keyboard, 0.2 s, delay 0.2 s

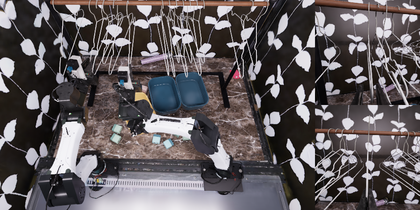R -107 534 464, 2 -30 95, 100 0 -3, 3. L -273 561 522, 19 -19 96, 98 -1 -19, 19. Camera 961, 0 87 49, 100 0 0

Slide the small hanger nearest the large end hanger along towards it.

R> r2 w11 x3 L> d1 q1 x19
